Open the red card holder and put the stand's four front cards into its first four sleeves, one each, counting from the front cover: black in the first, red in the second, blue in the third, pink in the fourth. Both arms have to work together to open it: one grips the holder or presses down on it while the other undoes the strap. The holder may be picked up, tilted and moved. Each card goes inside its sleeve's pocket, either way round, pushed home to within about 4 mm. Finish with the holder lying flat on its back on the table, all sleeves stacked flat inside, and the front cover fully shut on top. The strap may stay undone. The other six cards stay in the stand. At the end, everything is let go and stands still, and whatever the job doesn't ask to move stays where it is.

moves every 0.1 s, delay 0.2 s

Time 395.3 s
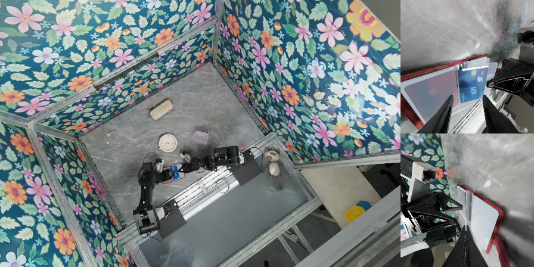C578 R467836257414540469538592512002 L453840255557580517577440523050

L499510502501500502492
L499509501501500502492
L500509501501500502492
L500508501501500502492
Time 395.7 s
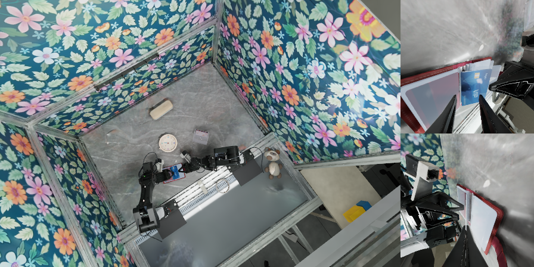C578 R467836257414540469539591512002 L453842256557580517576440525038

L499506501500500502494
L499505500
L499504499
L499504499
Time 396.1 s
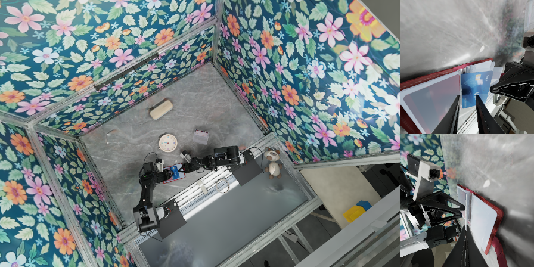C578 R467836257414540469539591512002 L453843256557580518576440524028

L498503498
L497502498
L498502498
L498502498
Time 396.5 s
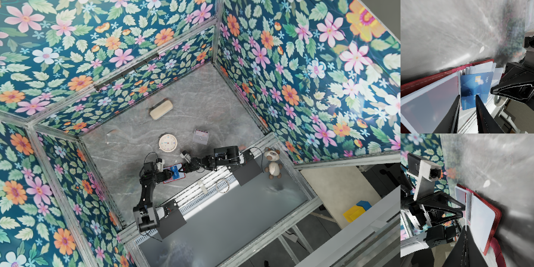C578 R467836257414540469539591512002 L454843256557580518577440524028

L498502498
L498502498
L499501499
hold
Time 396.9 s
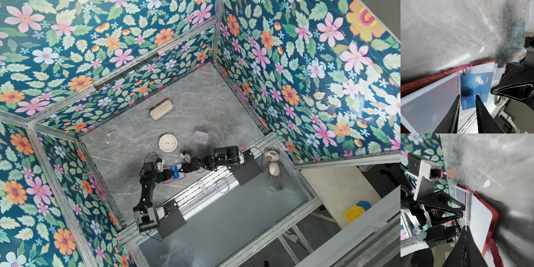C578 R467836257414540469539591512002 L454843256557580518577440524028

L499501499
L499501499
L499501499
L499501499
L499501499
L499501499
hold
L500501499
L501502499
L501502500
L503500501
L505499501
L507497502
L508496502
L507494502
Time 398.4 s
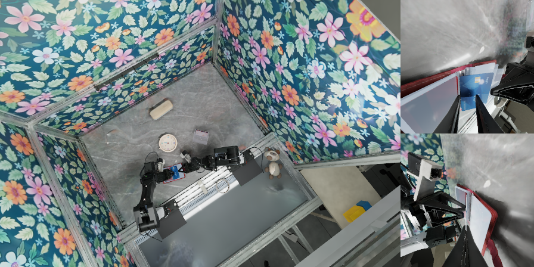C578 R467836257414540469538591513002 L454844256556581518577441524027

L506493503
L506491503502499497500
L507490504502500497500
L508489504502500496500
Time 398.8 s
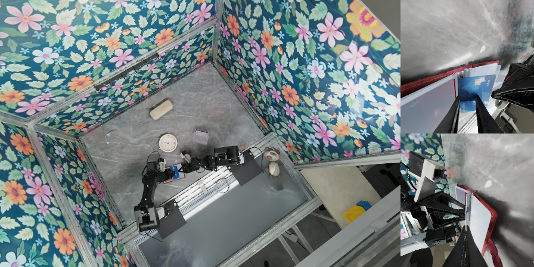C578 R467836257414540469538592513002 L455844256554583516579444525027

L509488504503500496500
L510487505503500495500
L511487505503500495500
L510487505503500495500
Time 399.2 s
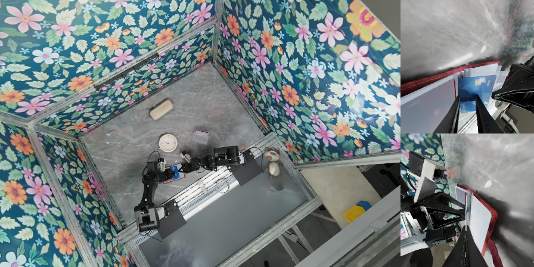C578 R467836257414540469538592513002 L456844256553584516580445526027

L510487505503501494500
L510487505503501494500
L510487505503501494500
L510487505503501494500
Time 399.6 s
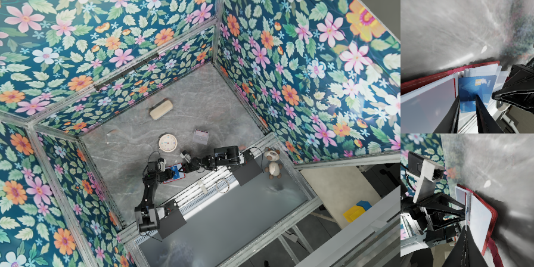C578 R468836257414540469538592513002 L456844256551584516580446526027

L510487505504501494500
L510487505504501494500
L509488505504501494500
L508490505503501494500
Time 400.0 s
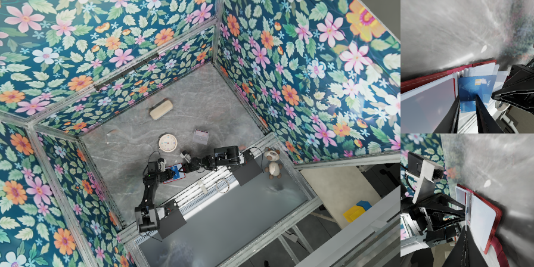C578 R468836257414540469538592513002 L456844256551584516580446527027

L507492505503501494500
R500502501 L505493505503501495500
R500503501 L504494505502501497500
R501503501 L500497504
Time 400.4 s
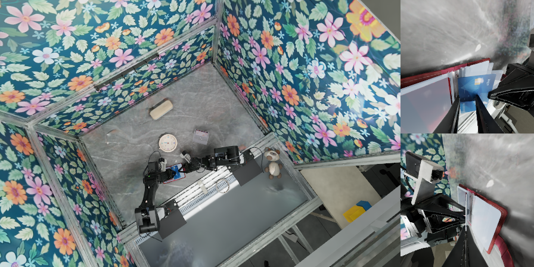C578 R467835257413539469537592513002 L457842256554582516578443526027

R501504501 L499499503
R501505500 L499500502
R501505500 L499500502
R501505500 L499500502
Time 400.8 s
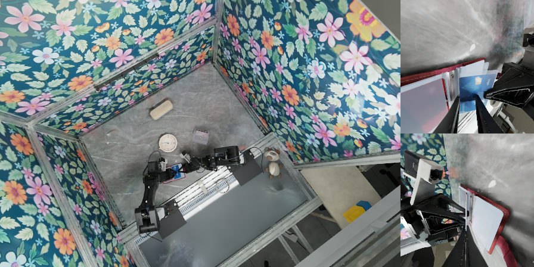C578 R467835257413538469536592512002 L458841257556581517577442525027

R501505501 L499500502
R501505501 L499500502
R501505500 L499500502
R501504500 L499500502
R501504500 L499501502
R501504500
R502505500
R502504500
R501504500 L495496499
R502504500 L490491498
R502504500 L481484494
R503505500 L475479491
R501500500500500499514 L467481483501501496495
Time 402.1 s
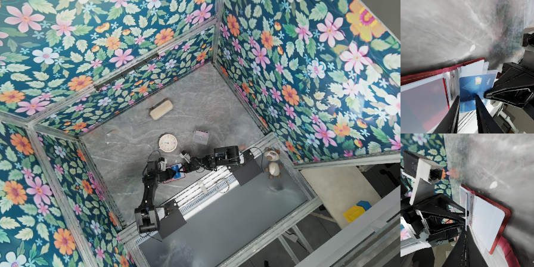C578 R467835257413538469536592512002 L457840258556581517577442524027

R497493499500500501513 L464488472499502492495
R496492499500500501508 L475496470497503491500
R492486498501500499514 L479498469497506489493
R488480496502500497514 L479495469498507487495
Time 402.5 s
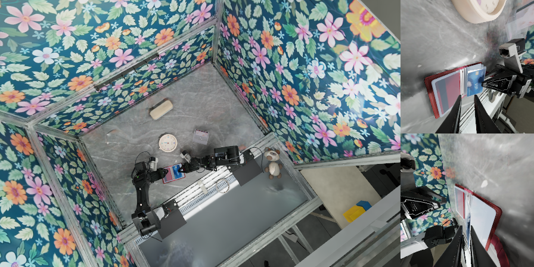C578 R468837257415543469541590513014 L444833259557578526575438524023

R488478496502500498508 L482495473498505488500
R487479495503500494513 L481493472498505487493
R489485495505500488512 L483490470499507484495
R491489496505500489507 L488491473498506485495
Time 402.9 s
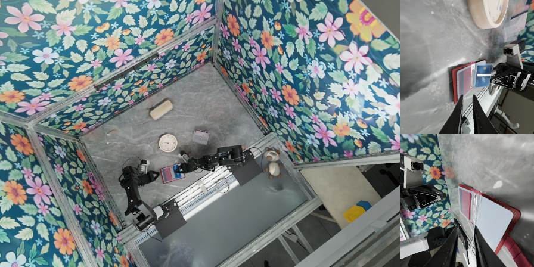C578 R464833256417546469544589513030 L433832255563572527570431521016

R489486496504500493500 L498493476497504488500
R490490496503500496500 L514493479496505491500
R483491494502500498500 L518494482494504492500
R476489491 L515495484494503493500
